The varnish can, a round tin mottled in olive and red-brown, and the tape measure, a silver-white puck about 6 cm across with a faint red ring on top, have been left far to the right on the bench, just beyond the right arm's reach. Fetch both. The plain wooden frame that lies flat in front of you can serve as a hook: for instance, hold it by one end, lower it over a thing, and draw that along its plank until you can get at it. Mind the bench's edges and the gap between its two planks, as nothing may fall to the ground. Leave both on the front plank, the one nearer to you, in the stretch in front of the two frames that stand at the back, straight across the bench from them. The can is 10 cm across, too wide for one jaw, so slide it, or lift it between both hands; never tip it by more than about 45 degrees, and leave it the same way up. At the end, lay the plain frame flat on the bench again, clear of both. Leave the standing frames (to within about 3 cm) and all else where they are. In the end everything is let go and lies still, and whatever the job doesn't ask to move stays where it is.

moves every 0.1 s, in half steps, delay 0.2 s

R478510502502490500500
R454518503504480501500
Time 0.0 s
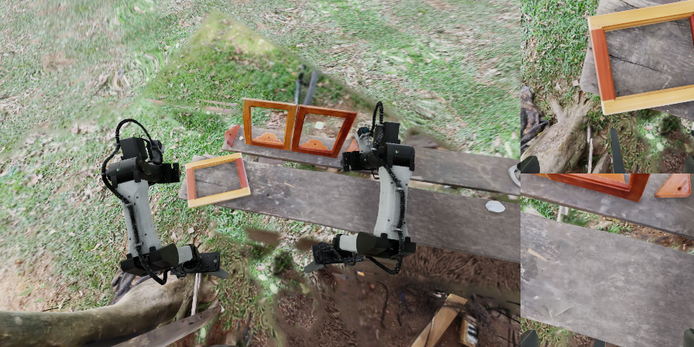C561 R587672359496588547600501505094 L410672348498589546600499507094

R430528505506468501500
R418522505514462501500
R426508506519464503500
R422504509521464504495
R417506512522462506495
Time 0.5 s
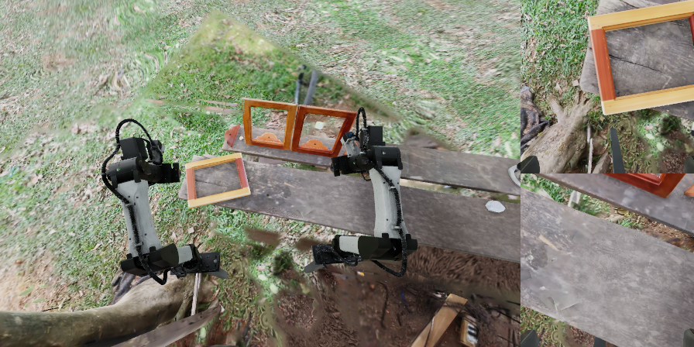C561 R579679359491590542598502518094 L410672348498589546600499507094

R419508511520464506500
R419508511518462509500
R415506512520460508500
R418504509520462510500
R414506508518460511500
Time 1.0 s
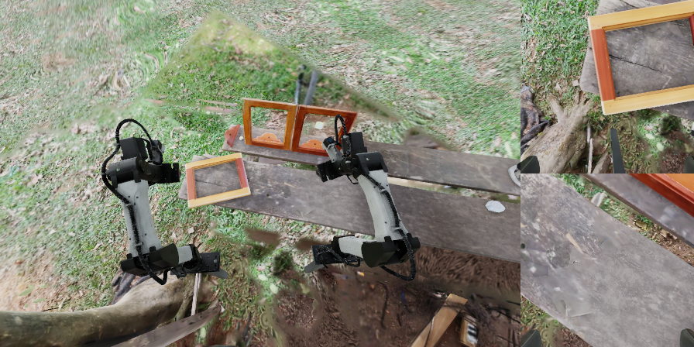C561 R565685360480588543592501539090 L410672348498589546600499507094

R412506510519460513500
R416504510519462513500
R412510510517460513494
R408514511515458514494
R413514512512460512500
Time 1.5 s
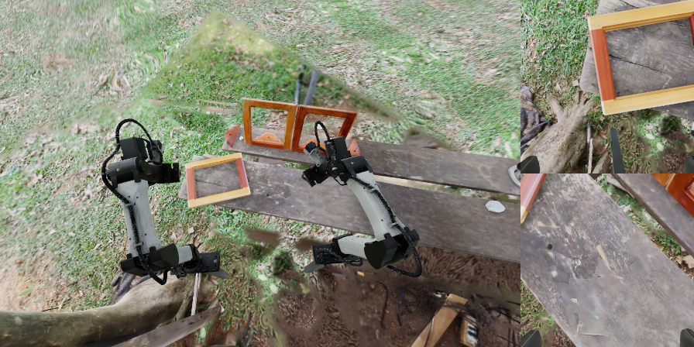C561 R550690360468585542581502559090 L410672348498589546600499507094

R408520511510458512500
R407522512510458512500
R412520508510460512500
R408522507511458514500
R406522508509456515500
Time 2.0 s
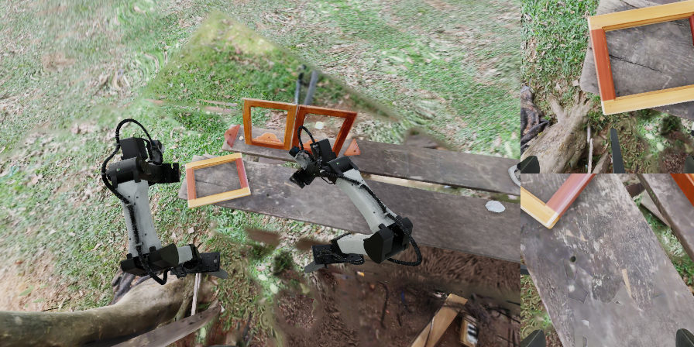C561 R535695362456582537565501576085 L410672348498589546600499507094

R411520504509458515500
R407522505507458515494
R405518504509456517494
R409514503509458517500
R405510504509456517500
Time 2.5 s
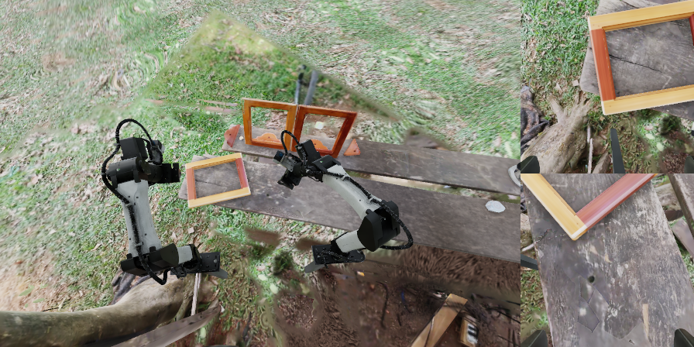C561 R519703363445579526545502590081 L410672348498589546600499507094

R401504506510454521500
R404496508510458521500
R401498506508456521500
R399500503508454521500
R407498501508456521500
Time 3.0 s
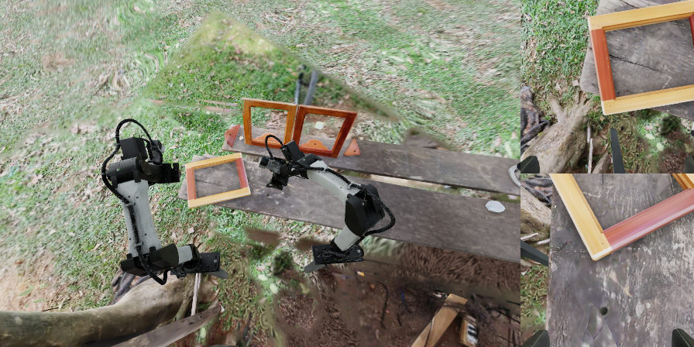C561 R504711363437577512523504597080 L410672348498589546600499507094

R410502499506458519494
R418502495504460520494
R422498496503462518500
R433500492501466516500
R453494490501474514500
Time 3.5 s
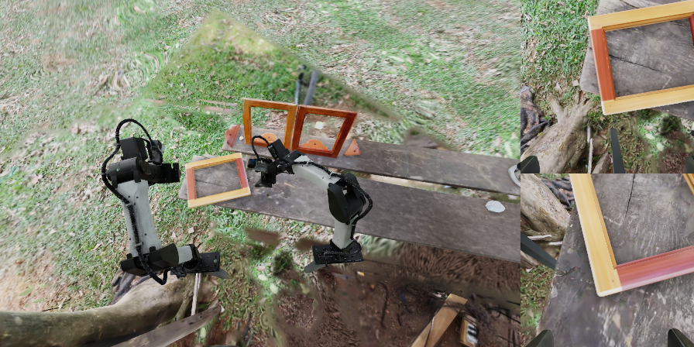C561 R491715365432573500503503600074 L410672348498589546600499507094

R463494487498478511500
R466496484496480509500
R464498484496480509500
R468504480493480507500
R472506479491482506500
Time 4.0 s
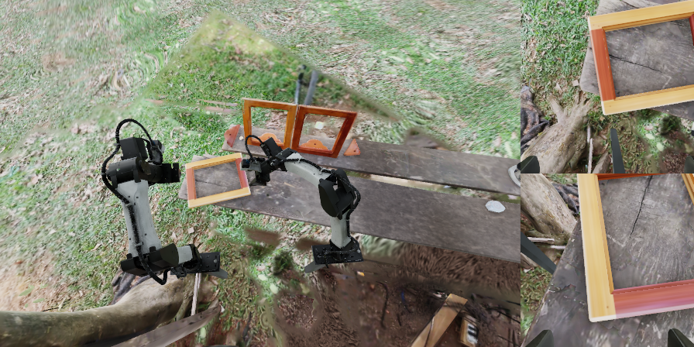C561 R482716367429570494490499599074 L410672348498589546600499507094

R474504480491482506500
R474502480491482506500
R480502479491484504500
R486500478491488504500
R489500476490490502500
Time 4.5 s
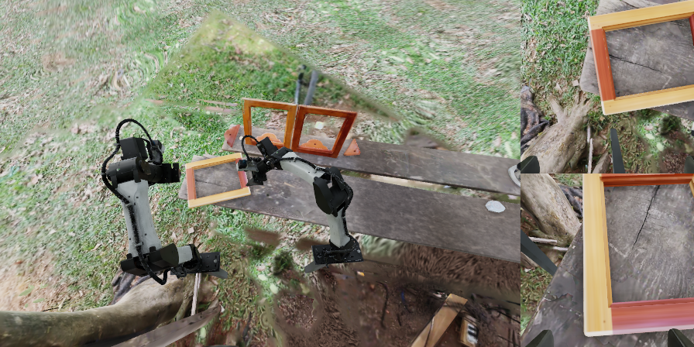C561 R479717367428569490484498599074 L410672348498589546600499507094

R492498477490492502500
R492498477490492502500
R492498479491492504500
R493498483493492503500
R495502487494494501500
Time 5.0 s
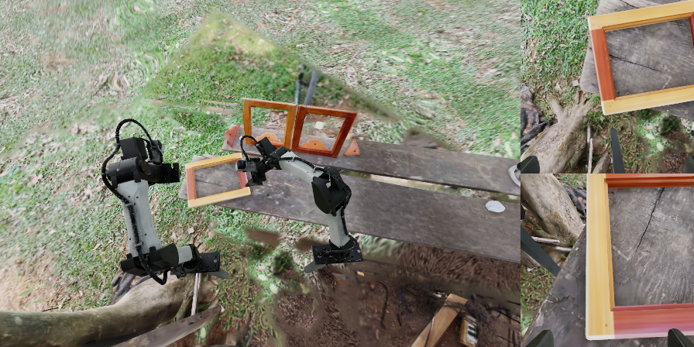C561 R478717366428568487481499598074 L410672348498589546600499507094

R499502494
hold
hold
hold
hold
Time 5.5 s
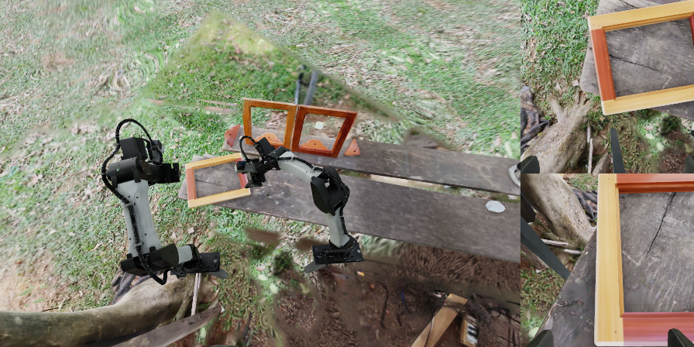C561 R477718364428567483478502598074 L410672348498589546600499507094

hold
R481518497
R464536495
R445556490500500500494
R433564492502502502494
R439556499505506503500
R438552508507508505500
R439554513509510504500
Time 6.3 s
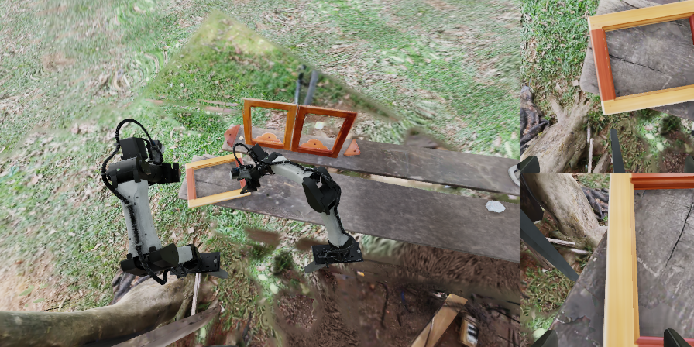C561 R470727359430567477474506596069 L410672348498589546600499507094

R446554514509510502500
R450552516508510500500
R455538521511510502500
R458526524511510504500
R466522525511510504500
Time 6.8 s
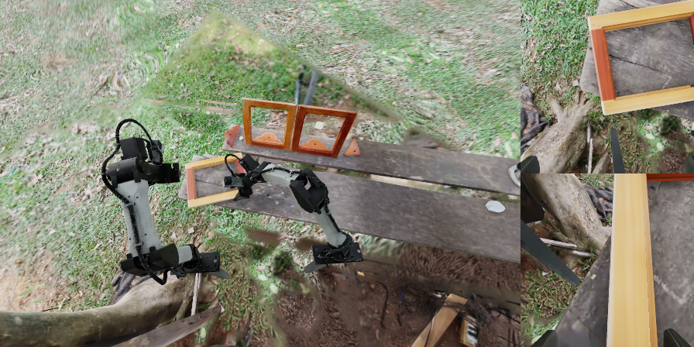C561 R461739356430567475473507596069 L410672348498589546600499507094

R472522524511510504500
R478520523511510502500
R479518520509510502500
R481516520509510502500
R482512522509510502500
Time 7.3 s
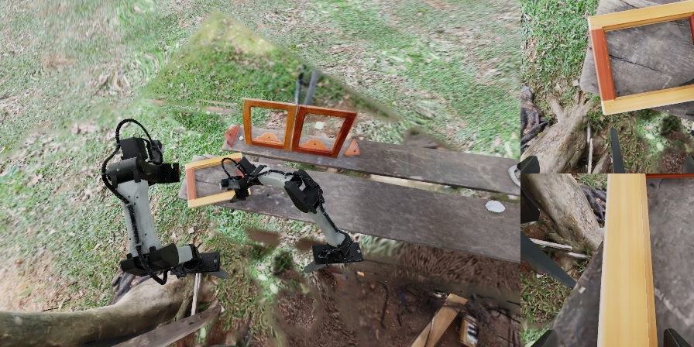C561 R457744356430567476473506596069 L410672348498589546600499507094

R484514521509508502500
R486516521509508502500
R488512521509508502500
R488508521509508502500
R489502518509508502500
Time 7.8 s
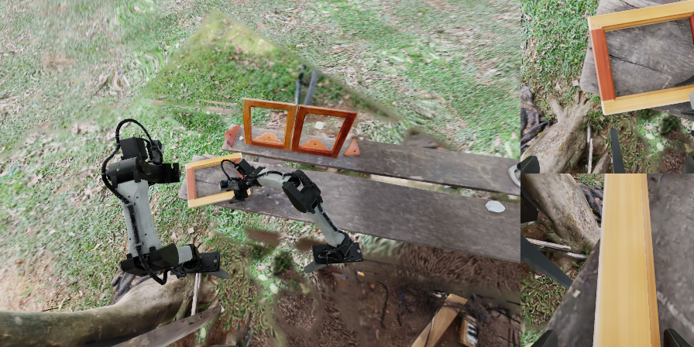C561 R455746356429567477474506596069 L410672348498589546600499507094

R489502518509508502500
R491502518508508500500
R491504518508508500500
R493504516506508501500
R496504511504506501500
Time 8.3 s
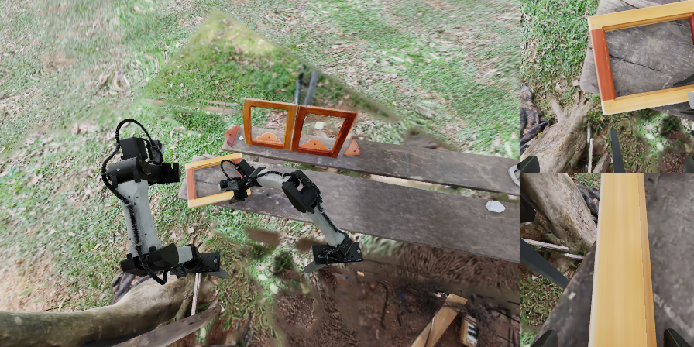C561 R455747357429567478474504597069 L410672348498589546600499507094

R499504506
R502506502
R506508497
R505508495
R505508495
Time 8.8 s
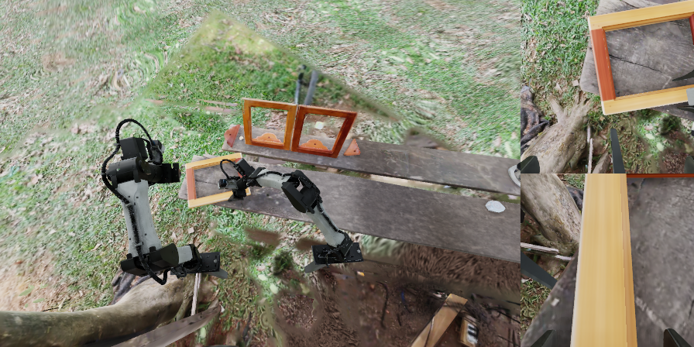C561 R453746359427566483477501597069 L410672348498589546600499507094

R505506495
R505504495
R504504497
hold
hold
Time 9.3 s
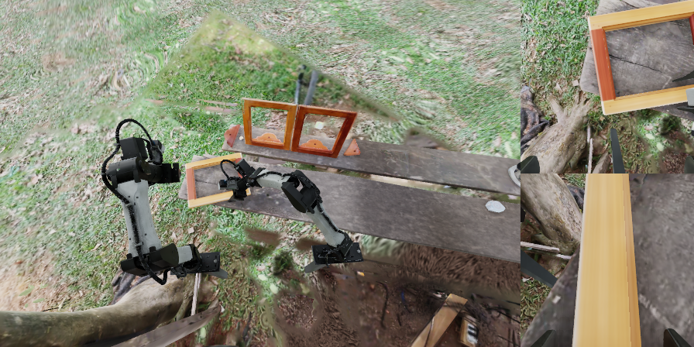C561 R454747359428567482477501597069 L410672348498589546600499507094

hold
R500498500500500500460
R500498500500500500460
R500498500500500500460
R500498500500500500460
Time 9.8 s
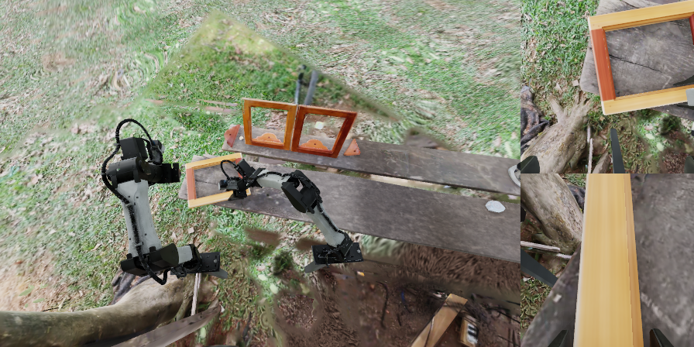C561 R454748358428567482477502597046 L410672348498589546600499507094

R500496500500500500460
R500498500500500500460
R500468500
R500438500
R500394500
R498348500
R498354500
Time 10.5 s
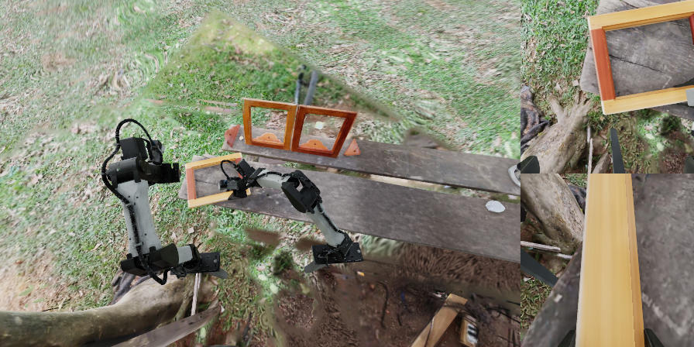C561 R454747358428567482477502597041 L410672348498589546600499507094

R500342500505500505490
R496358503508500509490
R493338505510498512490
R489348508513498516490
R487358508514498518490
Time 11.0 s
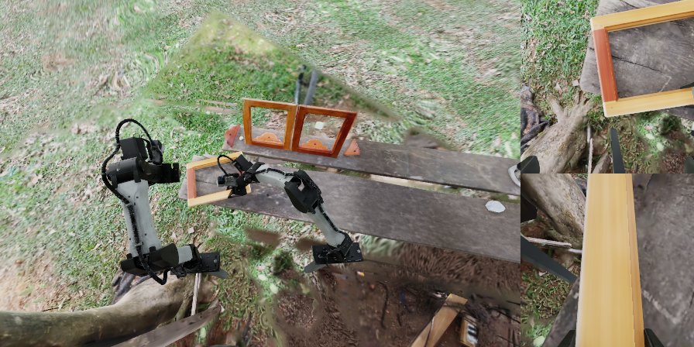C561 R455740357433571478478510597041 L410672348498589546600499507094

R485368509516498521490
R484372511517498523490
R484372511517498523490
R484372511519498523490
R482376512519498523490
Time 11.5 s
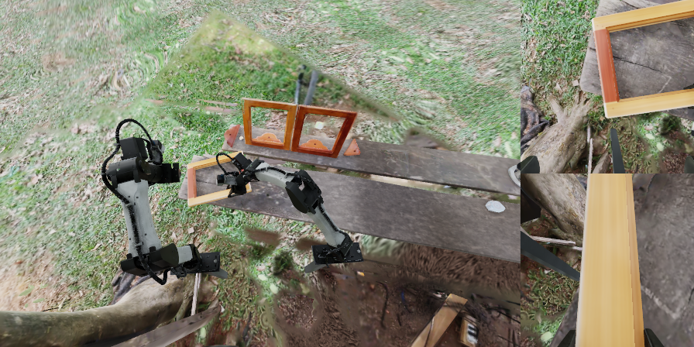C561 R456737357435573477479512597041 L410672348498589546600499507094

R478386514519496525490
R475402517519496525490
R475422517519494525490
R478444512516494519490
R481470510511496516490
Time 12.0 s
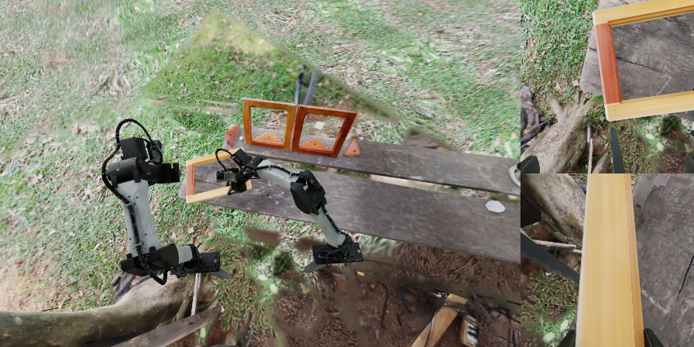C561 R457729357434572478480511597041 L410672348498589546600499507094

R485490507508496511490
R489500504505496507490
R492504501503496506490
R496506499
R498508498
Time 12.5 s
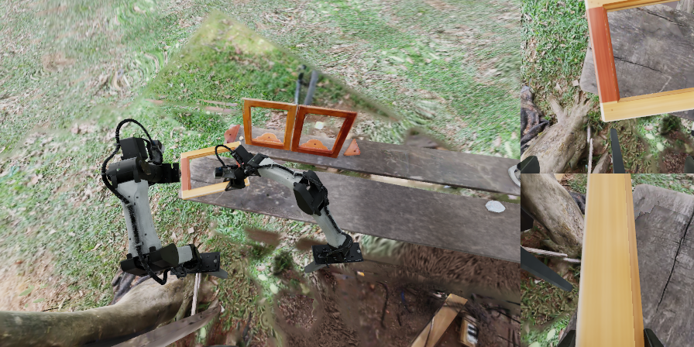C561 R454721359429568483479503598041 L410672348498589546600499507094

R500510498
R502514498
R504516497
R504516497
R504516497
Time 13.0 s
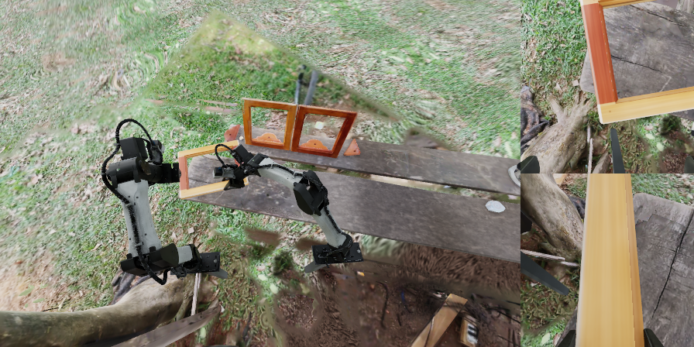C561 R453720359427567483477501597041 L410672348498589546600499507094

R504514497
R504510497
R502510500
R502508500
R500506500
R500506500
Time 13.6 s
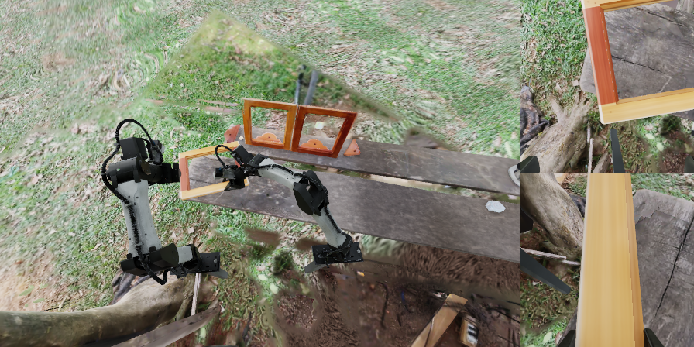C561 R454721359428567482477502597041 L410672348498589546600499507094

R513506504500510498490
R527508505500522498490
R547504510502538498490
R559482519506552499490
R554454537515562505490
R546434548523566512490
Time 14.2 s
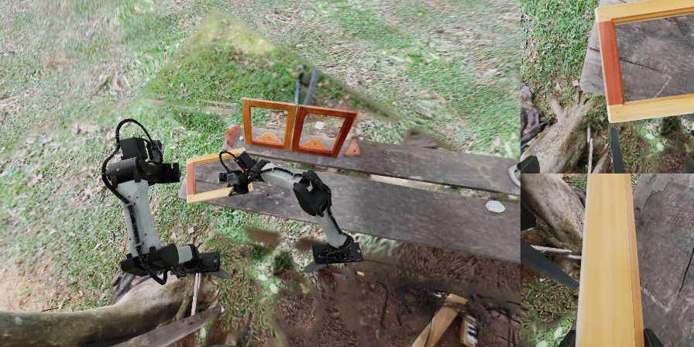C561 R460730355431570483484508598041 L410672348498589546600499507094

R542434549525568514490
R543444545523570512490
R549458532520572508490
R550470517519574503490
R554472506518576501490
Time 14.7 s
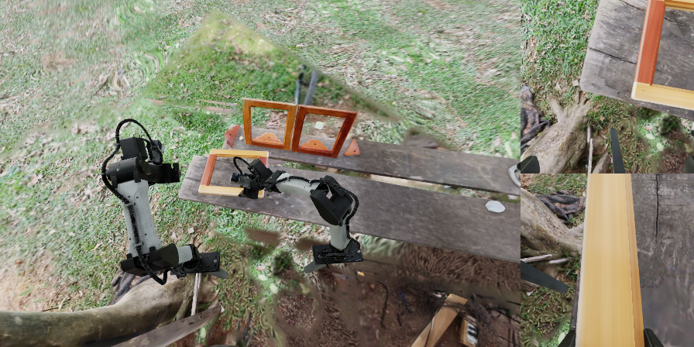C561 R472728355429571505512505599041 L410672348498589546600499507094

R558470505518578501490
R565468510521580502490
R575468518523584502490
R589472528524586499490
R602476532526588497490
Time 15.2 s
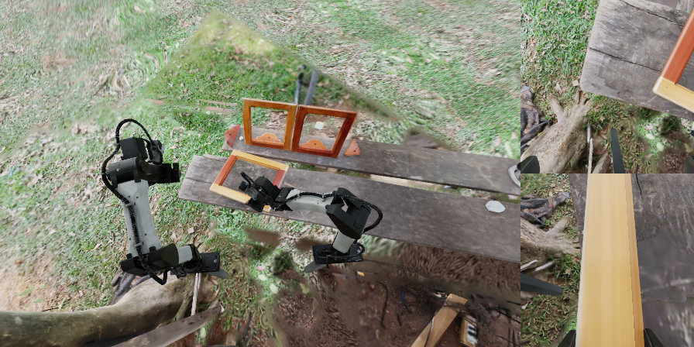C561 R483729344438573528543503590041 L410672348498589546600499507094

R585478541524574496490
R596482543525574493490
R607486539524574489490
R608494533522566486490
R622496532521570482490
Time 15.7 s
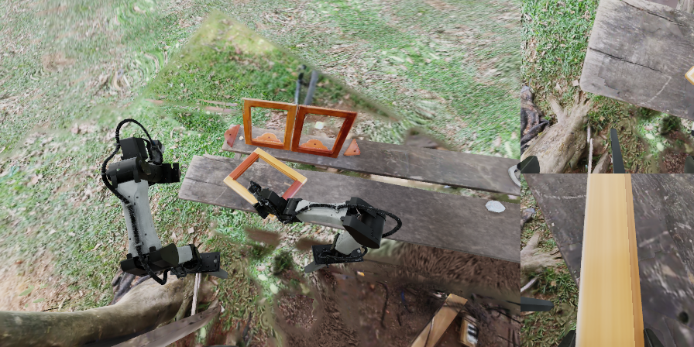C561 R493726341448571547568501574041 L410672348498589546600499507094

R634500532522572477490
R630504529521566474490
R642506532523568471490
R653506536523570469490
R651506535522566467490
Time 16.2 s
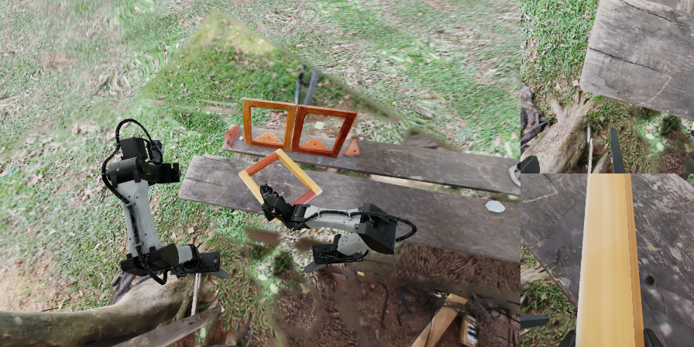C561 R503725340459570559583501556041 L410672348498589546600499507094

R660504539522568465490
R667504542522568463490
R648504539521558461490
R647506537523556459490
R655504536520556457490
